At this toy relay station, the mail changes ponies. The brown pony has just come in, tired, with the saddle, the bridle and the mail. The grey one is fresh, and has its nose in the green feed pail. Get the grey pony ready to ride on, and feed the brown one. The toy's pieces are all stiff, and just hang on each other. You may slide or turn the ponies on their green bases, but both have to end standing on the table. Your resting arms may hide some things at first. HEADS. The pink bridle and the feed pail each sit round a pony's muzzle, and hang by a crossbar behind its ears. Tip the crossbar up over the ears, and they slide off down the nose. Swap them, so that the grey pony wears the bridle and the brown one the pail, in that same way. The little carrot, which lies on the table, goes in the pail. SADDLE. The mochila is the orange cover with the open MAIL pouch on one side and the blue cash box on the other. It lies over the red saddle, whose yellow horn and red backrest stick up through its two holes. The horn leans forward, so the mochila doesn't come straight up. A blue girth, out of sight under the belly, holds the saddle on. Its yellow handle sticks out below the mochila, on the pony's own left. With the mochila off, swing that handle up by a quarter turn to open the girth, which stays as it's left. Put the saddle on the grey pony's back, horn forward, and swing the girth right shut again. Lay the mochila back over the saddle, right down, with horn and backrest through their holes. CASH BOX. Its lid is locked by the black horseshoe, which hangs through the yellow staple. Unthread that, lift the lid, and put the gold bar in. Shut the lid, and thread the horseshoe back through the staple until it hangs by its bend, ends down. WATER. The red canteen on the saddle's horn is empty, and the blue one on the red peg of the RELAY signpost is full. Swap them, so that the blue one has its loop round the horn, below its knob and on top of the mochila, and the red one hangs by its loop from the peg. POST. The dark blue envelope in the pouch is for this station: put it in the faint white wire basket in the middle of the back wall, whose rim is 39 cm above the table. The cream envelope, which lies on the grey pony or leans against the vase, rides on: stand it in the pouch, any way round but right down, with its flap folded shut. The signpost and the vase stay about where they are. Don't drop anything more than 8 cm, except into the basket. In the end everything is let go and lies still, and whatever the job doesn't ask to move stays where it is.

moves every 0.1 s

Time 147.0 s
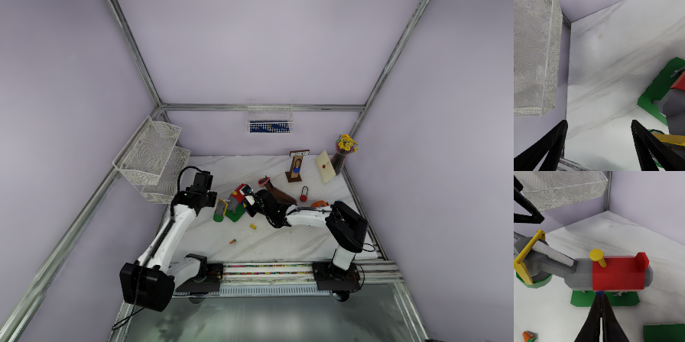C551 R486691356431548554562500579000 L437675354471578555594535501085

R503531498
R502526500
R497521504
R494518508501500502500
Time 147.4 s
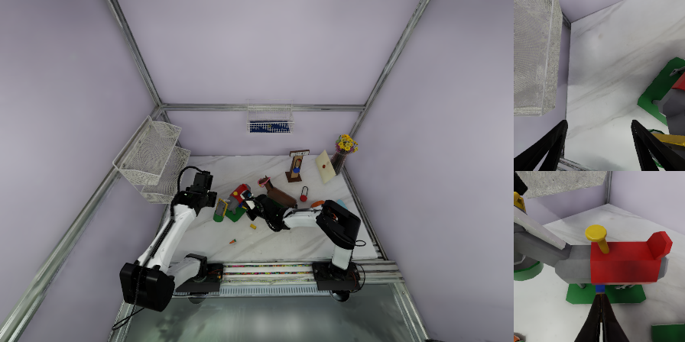C551 R486699356432549554562500579000 L437675354471578555594535501085

R495511508
R494508509
R493505509
R492505509
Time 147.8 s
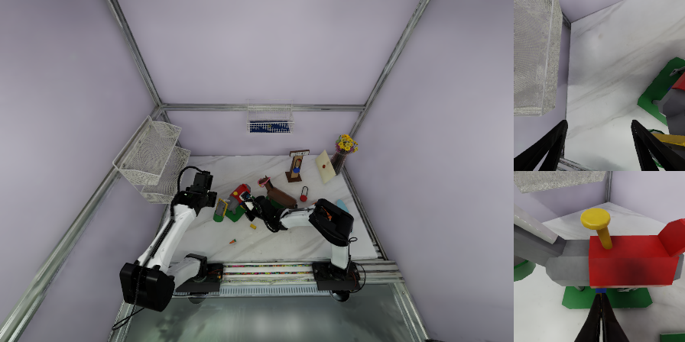C551 R484703357431548554562500579000 L437675354471578555594535501085

R493506509
R495504508
R497504504
R499505502500500499500
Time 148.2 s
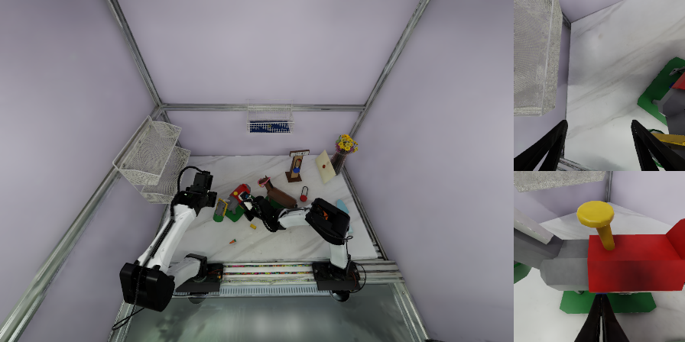C551 R483704358431548555562500579000 L437675354471578555594535501085

R500507500
R500507500
R501507502
R501507502
R501507501
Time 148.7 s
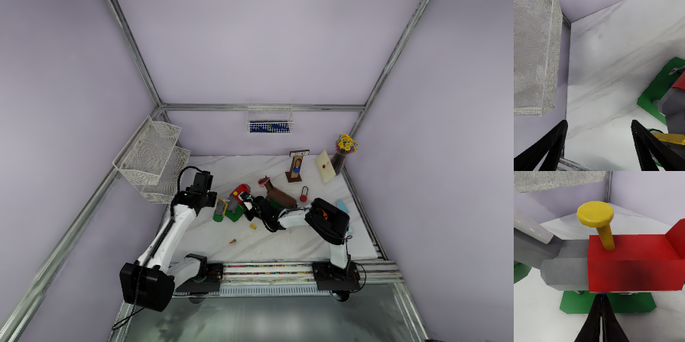C551 R482704358431547555562500579000 L437675354471578555594535501085

R502507501
R502507501
R502507500
R503507500
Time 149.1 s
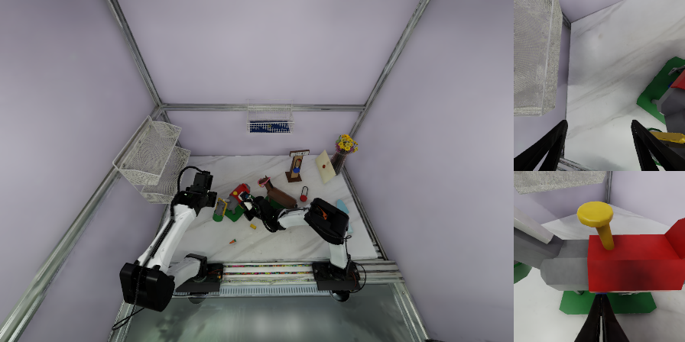C551 R482704359431546555562500578000 L437675354471578555594535501085

R509498494498500497500
R515489487498500497500
R518481483498500497500
R520473481498500498500
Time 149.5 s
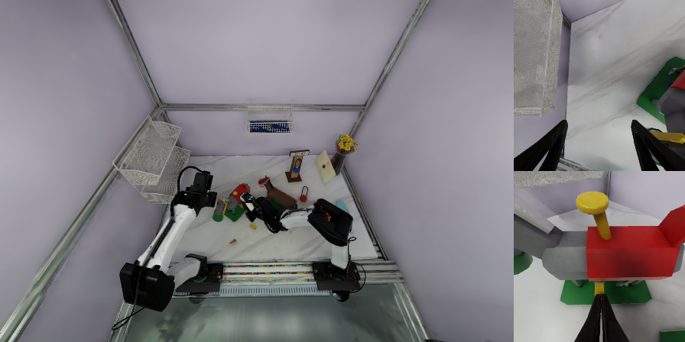C551 R486704357433550555562499578000 L437675354471578555594535501085

R508458488
R499447495
R493444500
R489442503
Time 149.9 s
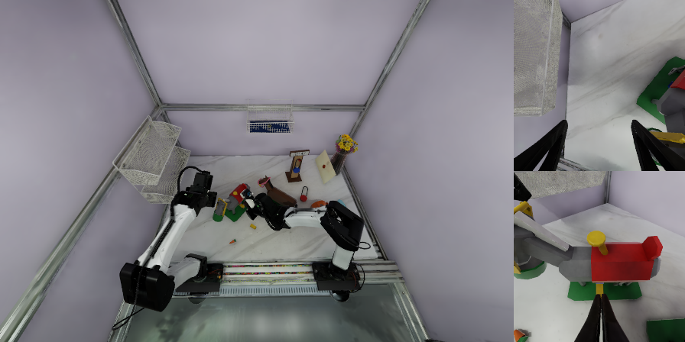C551 R486694356433551554562499578000 L437675354471578555594535501085

R486450506
R484459508
R485471507
R488485505499499500500
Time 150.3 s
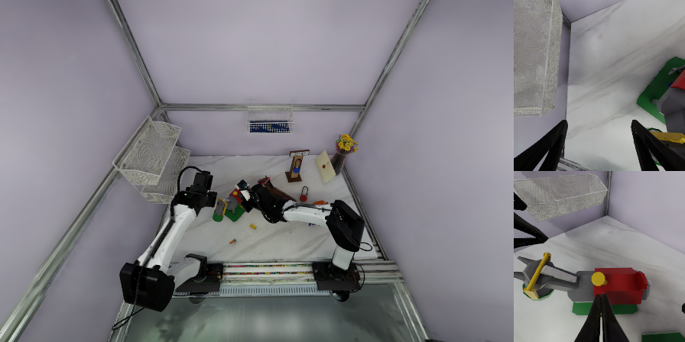C551 R480682360432548555563499578000 L437675354471578555594535501085

R494498502498499498500
R495500501498499498500
R494493502
R491486504
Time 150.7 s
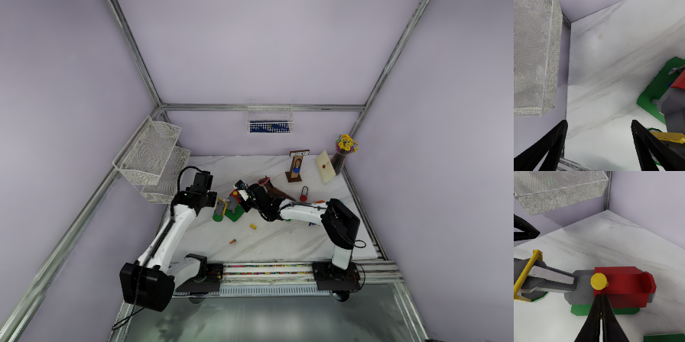C551 R479686361434552554562499578000 L437675354471578555594535501085

R492485504
R494485502501499503500
R496486501501499503500
R497485500501499503500
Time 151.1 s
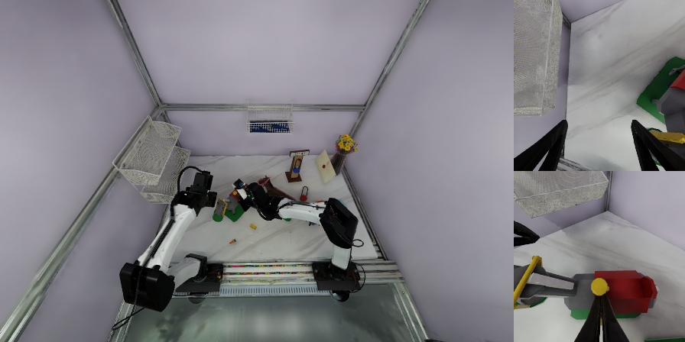C551 R478685362434551554562499578000 L437675354471578555594535501085

R497485500501499503500
R497485500501499503500
R497485500501499503500
R497485500501499503500
R497486499501499503500
R498489499
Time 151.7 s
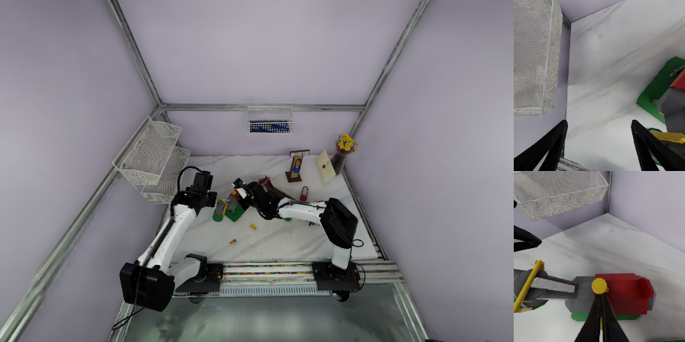C551 R477684362433551554562499578000 L437675354471578555594535501085

R500491499
R500492499
R500492499
R500492499
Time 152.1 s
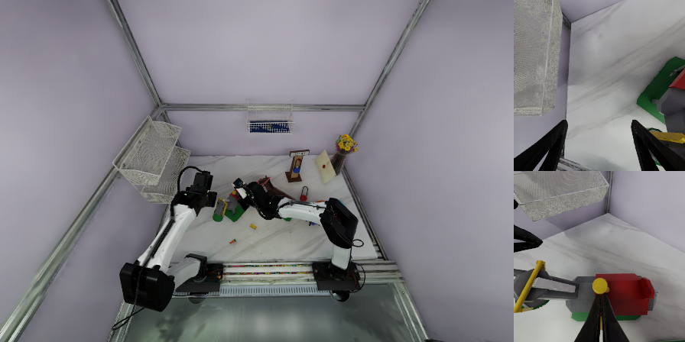C551 R477684362433550554562499578000 L437675354471578555594535501085

R501492500
R501493500
R500496500
hold
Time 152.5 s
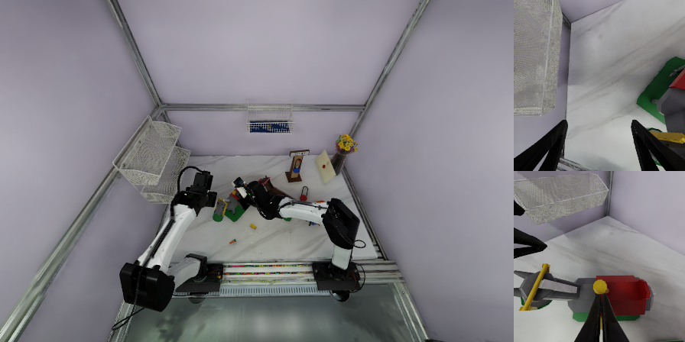C551 R477681362432549554562499578000 L437675354471578555594535501085

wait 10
R507497495
R513492490
R524487482
R532484475499500499500
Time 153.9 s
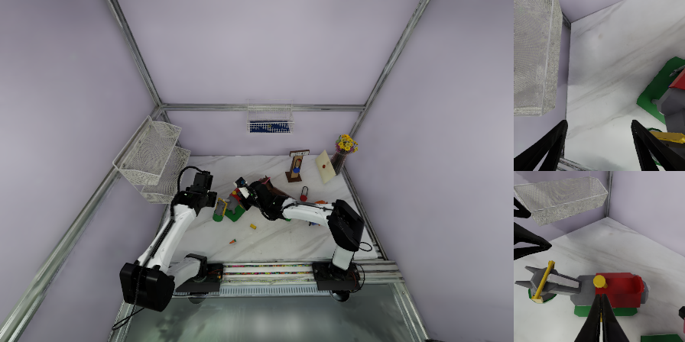C551 R481678359432548555562500578000 L437675354471578555594535501085

R540488478497499497500
R544495484495499494500
R544504489494499491500
R548513494492499488540
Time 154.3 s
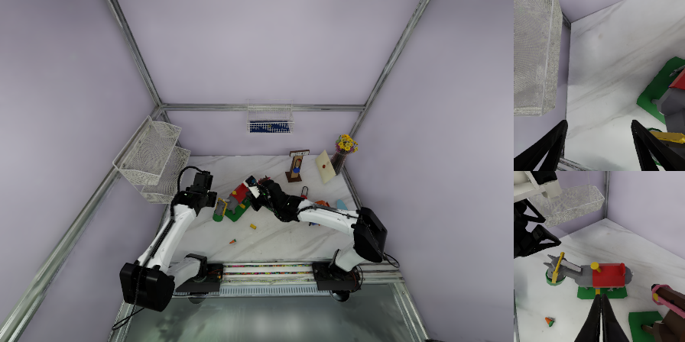C551 R492670355432549554563501578007 L437675354470578555594535501085

R550519495491498486540
R550521493491497486540
R550520494491497486540
R550518494490496486540
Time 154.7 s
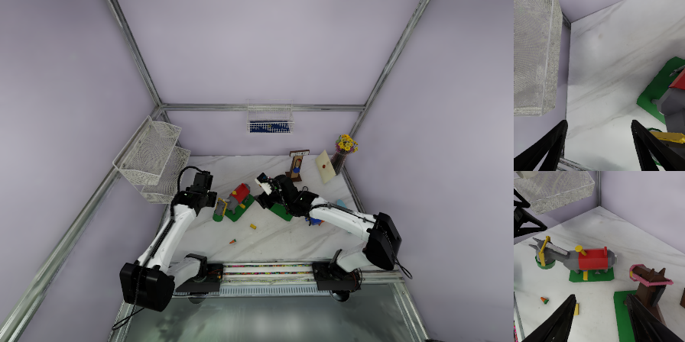C551 R507671357437559551564500577073 L437675354470578555594535501085

R546517495491496486526
R546519495490495486509
R545518495490495486500
R544515496490495487500
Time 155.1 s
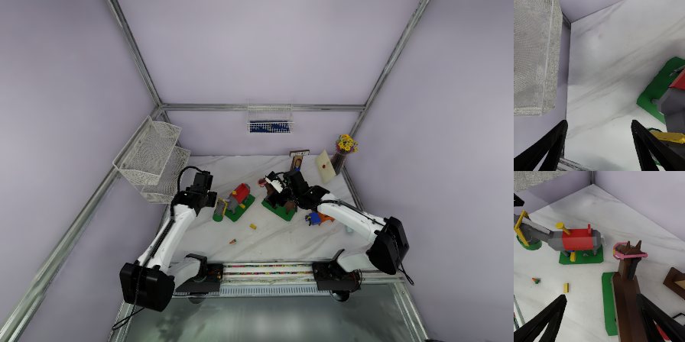C551 R522675359445570546564500577090 L437675354470578555594535501085

R544515497490494487500
R541517496490494488500
R537519496490494488500
R528519494491494490500
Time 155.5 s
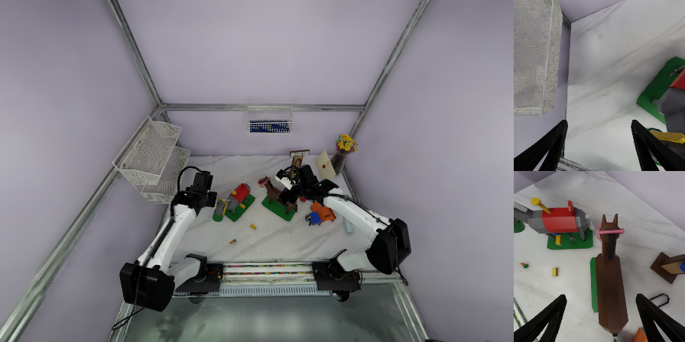C551 R535677361452578541564499577090 L437675354470578555594535501085

R519522495492494492500
R513525496492494493500
R510527498493495494500
R508524498493496495500
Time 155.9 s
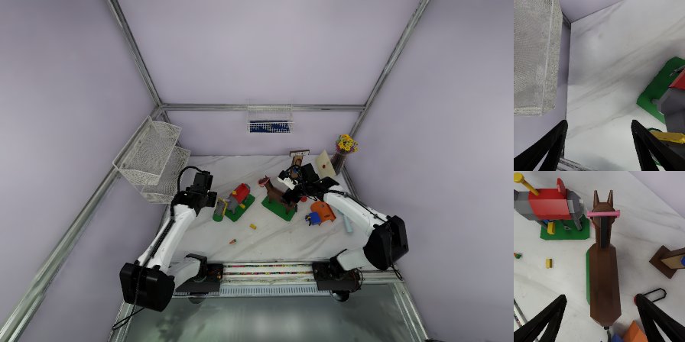C551 R539681362456582536562499578090 L437675354470578555594535501085

R507521498494497496500
R506519497495497496500
R506519497495497496500
R506519497495497496500
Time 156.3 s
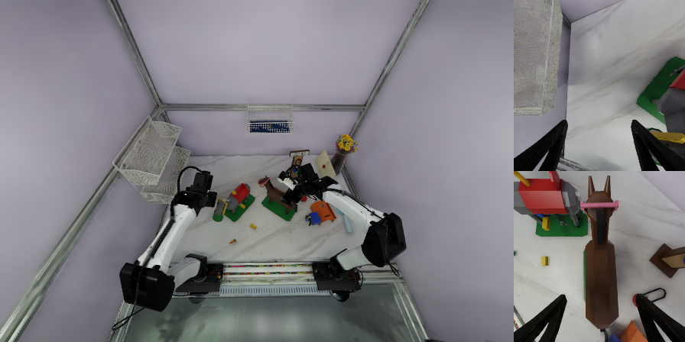C551 R540684363457583535561499579090 L437675354470578555594535501085

R507520498494498496500
R506518497495498497500
R504515496495498498500
R503513495496498498500
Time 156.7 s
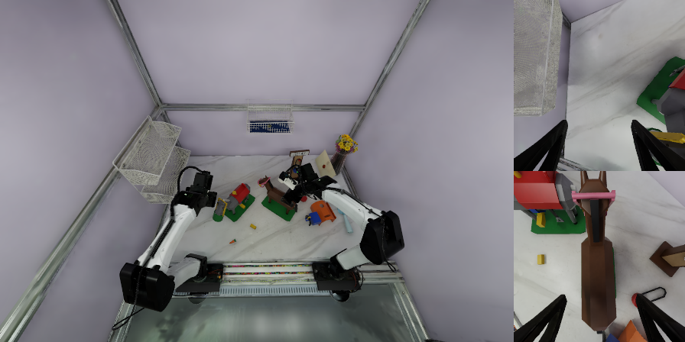C551 R541686364458584534561499579090 L437675354470578555594535501085

R502512494496498498500
R502512494496498498500
R502512494496498498500
R502512494496498498500
R502510494496498499500
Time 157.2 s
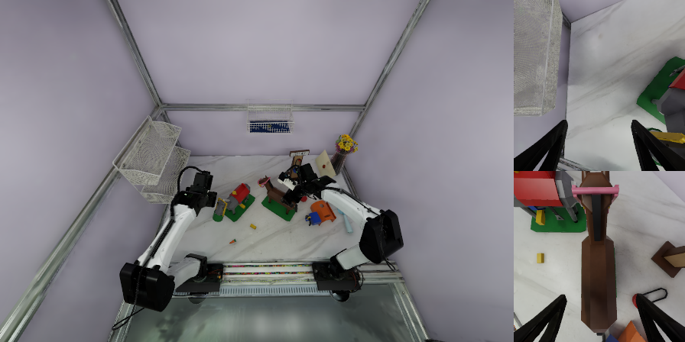C551 R541687364459585532560499580090 L437675354470578555594535501085

R502508495497499499500
R502505496
R501502498
hold
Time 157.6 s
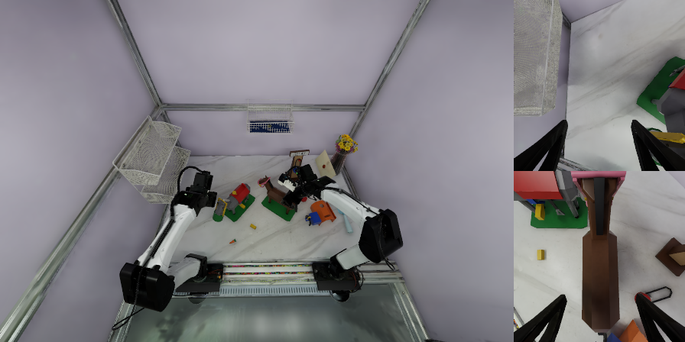C551 R542689362459586530559500580090 L437675354470578555594535501085

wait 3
R494507503
R489514505
R490513505
R488513508
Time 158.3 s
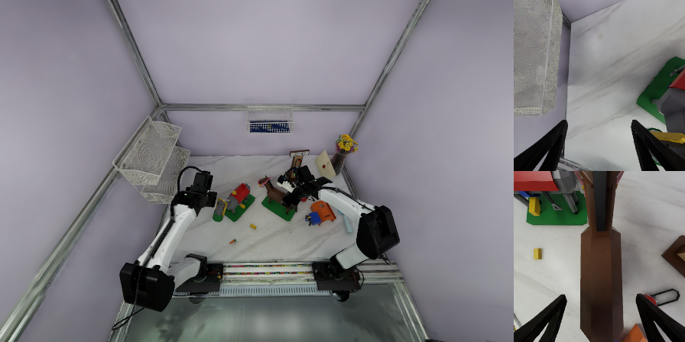C551 R541693363460587527559502581090 L437675354470578555594535501085

R487510509
R487510511503501501500
R490508509503501501500
R491506508503502501500
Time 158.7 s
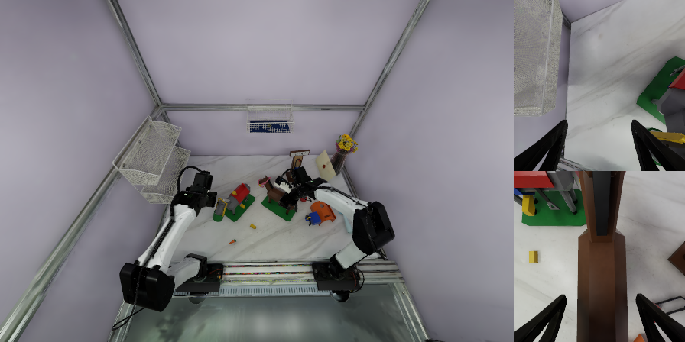C551 R539697364459587527559502581090 L437675354470578555594535501085

R492504508503502501500
R491505507503501501500
R492507507
R492506507
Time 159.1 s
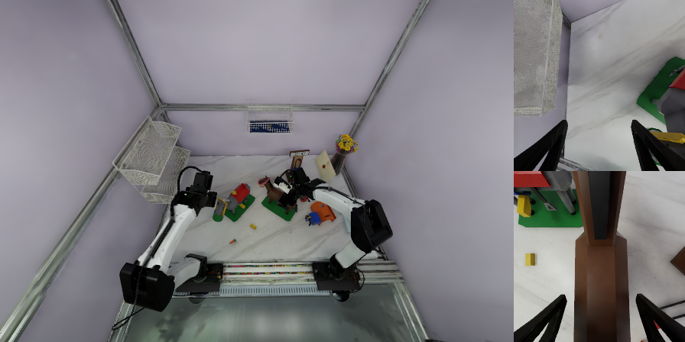C551 R537699365459587527559503581090 L437675354470578555594535501085

R494503507
R496500507503501501500
R497498506503501501500
R497498505
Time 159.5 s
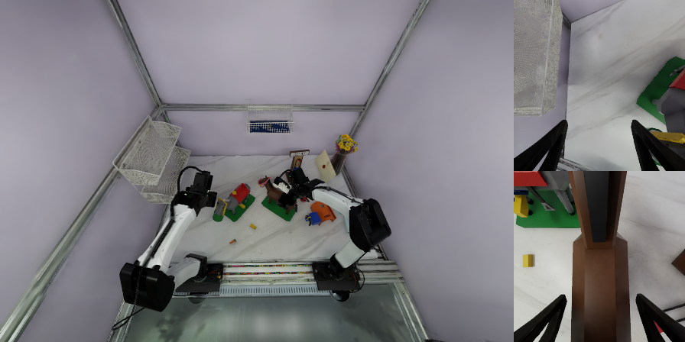C551 R537700366459587528559502581090 L437675354470578555594535501085

R497498504
R497499504
R498499503
R498499502
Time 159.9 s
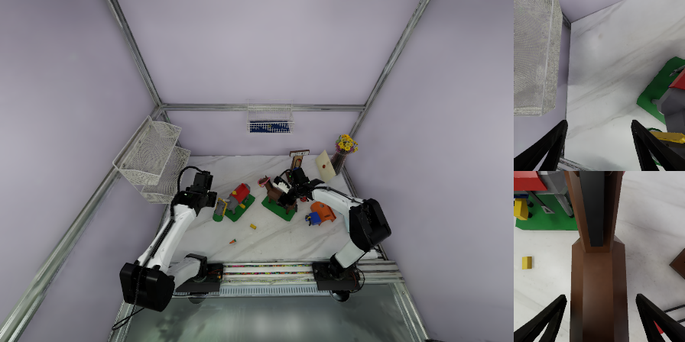C551 R537700367458586529559502580090 L437675354470578555594535501085

hold
R499500500500501499460
R500500500500500499460
R500500500500500500460
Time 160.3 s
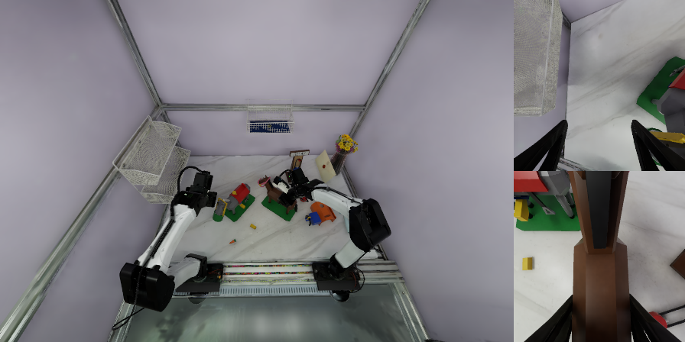C551 R536700367458586529560502580062 L437675354470578555594535501085

R501500501500500500460
R501500501500500499460
R501500501500500499460
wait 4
R500489500
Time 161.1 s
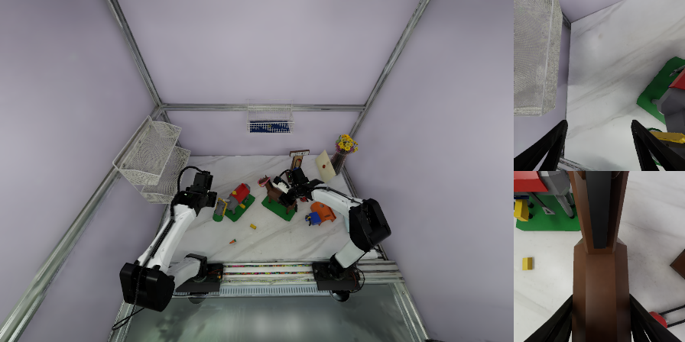C551 R536699367458586529560502580062 L437675354470578555594535501085

R500478500
R501473489500495500490
R502470478501489501490
R501472465502482503490
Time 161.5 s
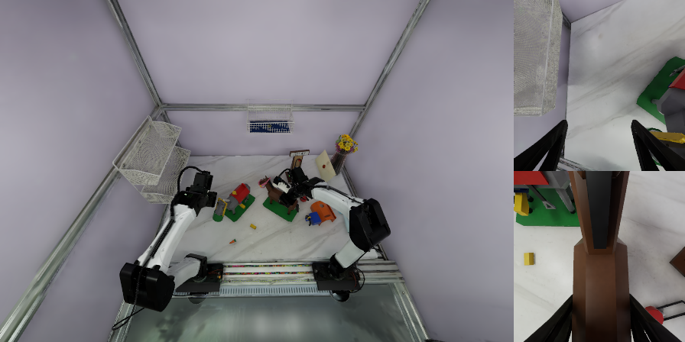C551 R538698364461589525557501582062 L437675354470578555594535501085

R501473453503476504490
R497474461504479506490
R493475460504477508490
R490475459505474509490
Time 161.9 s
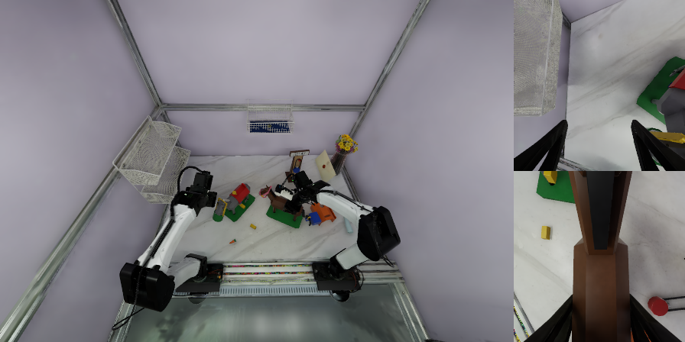C551 R541698353461591517543501590062 L437675354470578555594535501085

R488475467505478510490
R488475461504476510490
R487475458504474511490
R486476466504479512490
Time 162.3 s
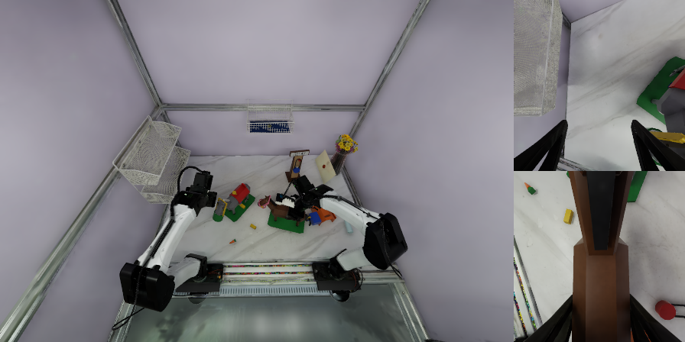C551 R542698342460591509525502597062 L437675354470578555594535501085

R486476460503477512490
R486476457502475513490
R486476466503479513490
R487477462502478513490
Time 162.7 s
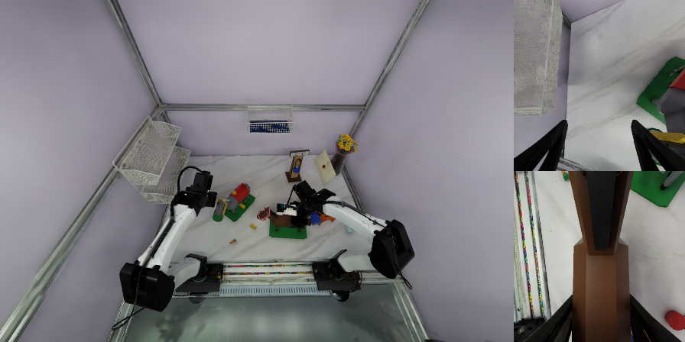C551 R542697332459591500507503600062 L437675354470578555594535501085

R486478463501479513490
R486478467502481513490
R486481469501483513490
R486484474501485513490
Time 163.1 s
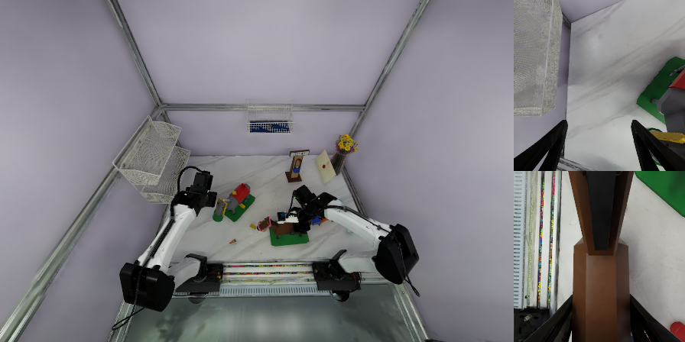C551 R542697325460591494491503600062 L437675354470578555594535501085

R486485480501488513490
R486488485500491513490
R487492488499494513490
R487494489499495512490
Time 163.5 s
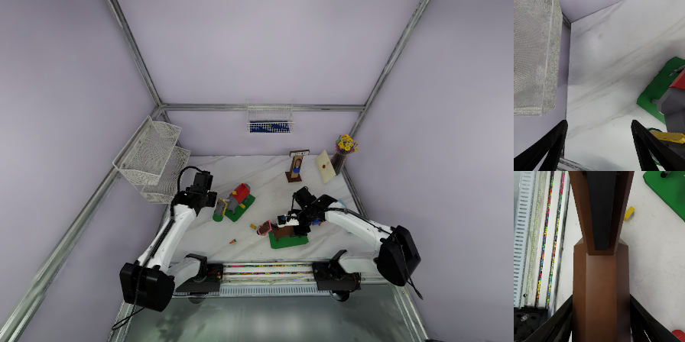C551 R541698323458590493486501599062 L437675354470578555594535501085

R488493490499496511490
R490495491499497510490
R491497491499497509490
R492499492499497508490
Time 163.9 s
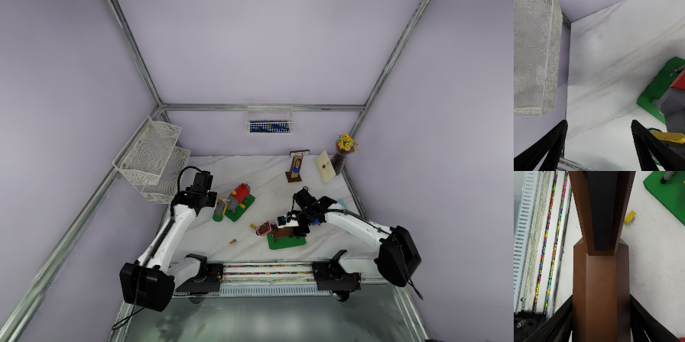C551 R540699322454589492485501599062 L437675354470578555594535501085

R493500492499497507490
R494499493499497506490
R494499493499497506490
R494499493499497506490
R494499493499497506490
R494499493499497506490
R494499493499497506490
R494499493499497506490
R494499493499497506490
R494499493499497506524
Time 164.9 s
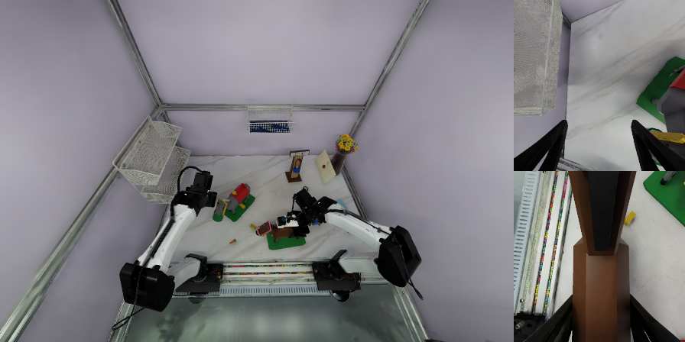C551 R540700322454588492485501599063 L437675354470578555594535501085

R494499493499497506524
R494499493499497506521
R496497493499498504500
R498496495499499503500
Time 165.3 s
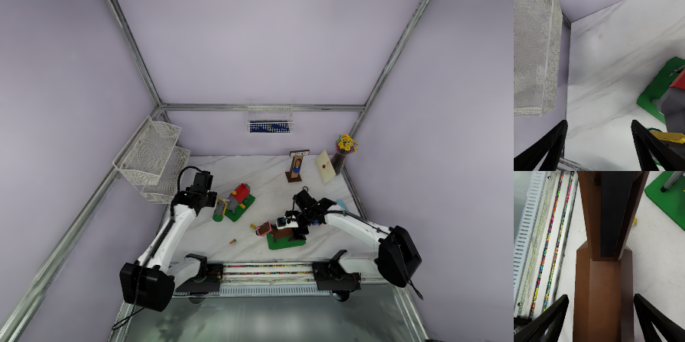C551 R538700321450586491483500598084 L437675354470578555594535501085

R499496496
R501499497
R502501498
R502502499
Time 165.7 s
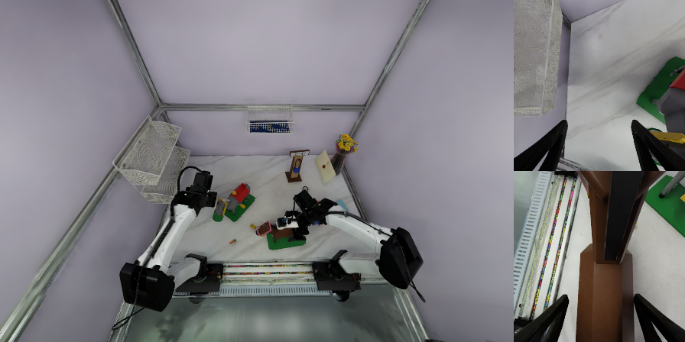C551 R538699320449585491482500598084 L437675354470578555594535501085

R502501499
R502501499
R502501499
R502501500
hold
R505495501 L497498494498504498500
R508489502 L494497488496508496500
R512478503 L495496477494514492500
R515467506 L501495469494519489500
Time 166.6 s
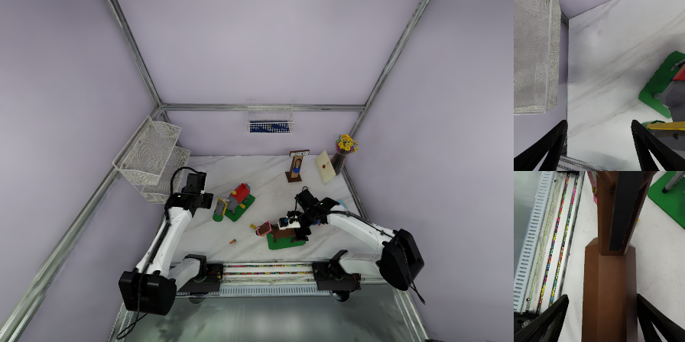C551 R541697320450586490483502599084 L433674351476580554595531496085

R516462509503506501500 L514499463493524487500
R518463508503511501500 L525504461492528487500
R518473505502517501500 L537510463491530487500
R517481506501522500500 L544515464490531487500
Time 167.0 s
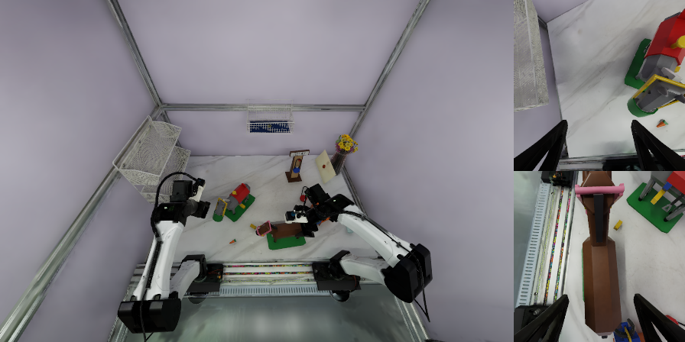C551 R545686322447585499493497600084 L437672341496584554594521474085

R515485508501525500500 L549520475490530487500
R515488510501527500500 L550521484491529487500
R516491512501527500500 L547524500493527487500
R516493514501525500500 L539523509494522488500
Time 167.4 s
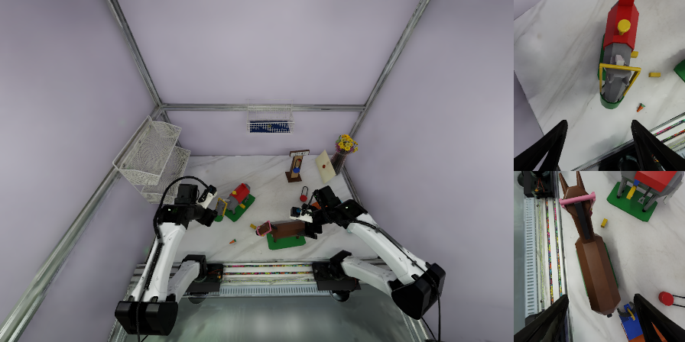C551 R549682323447584512515496599084 L449678337517588545586509449085

R514494516502522500500 L533522516496518489500
R510496514502516499500 L524512515500512492500
R511495516503516500500 L516502510503508494500
R513493519504516500500 L510494505505504495500
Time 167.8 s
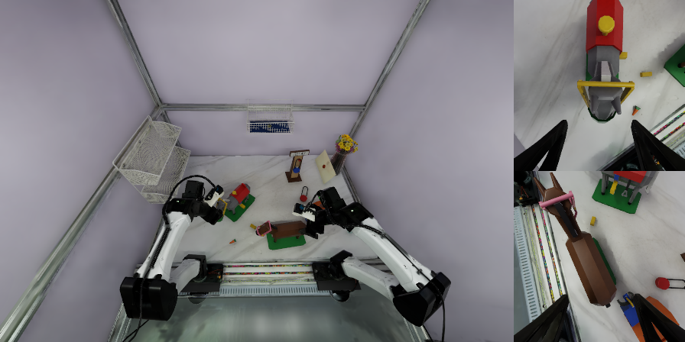C551 R553680324449584520530496595084 L454684340526589538581502441085

R514492520505516500500 L507495503504503496500
R512492519506514500500 L506495502503502496500
R508493516505510500500 L505496501503502496500
R507494516505510500500 L506497501502502496500
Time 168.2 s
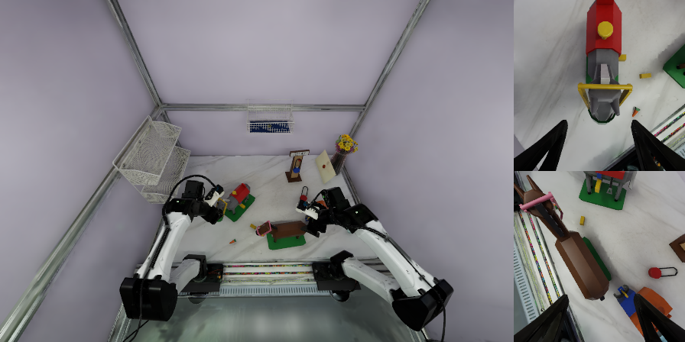C551 R556679327452584526540494591084 L455683340527588539580502440085

R508495517504511499500 L506497501502502496500
R509495518504512499500 L505497500502502497500
R509495518504513499500 L505497500502502497500
R509494518505512500500 L504498500501502497500
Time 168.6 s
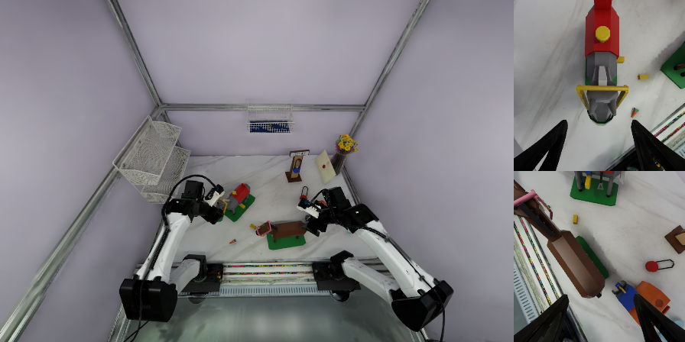C551 R558679328455585530547494588084 L456682341529587540580502439085

R506494516505510500500 L503499500
R505494515505507500500
R503495513505505500500
R502495512505504500500
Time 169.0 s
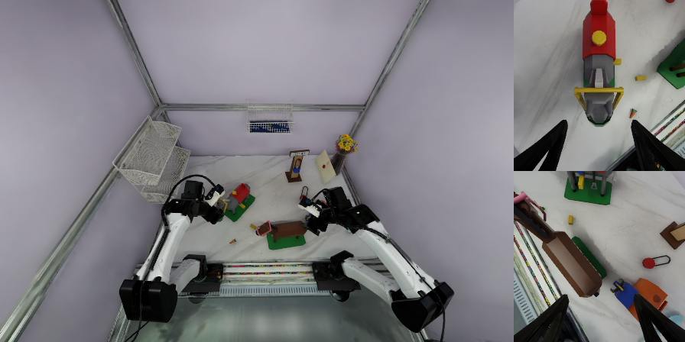C551 R559679329457584532551494586084 L456682341531586540579500438085

R501495512505504500500
R501495512505503500500
R501495510504503500500
R501496507503502500500
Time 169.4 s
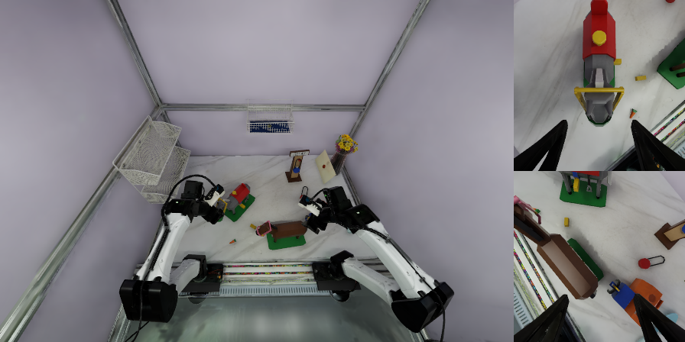C551 R559678331458583536553491584084 L456682341531586540579500438085

R500498505
R500498503
hold
hold
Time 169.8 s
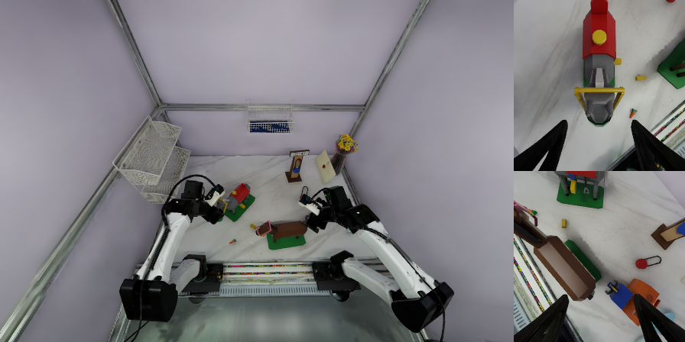C551 R559678332458583537554490584084 L456682341531587540579500438085

hold
L502507503501499500500
L505513506502499499500
L506516509
L505512511503498499500
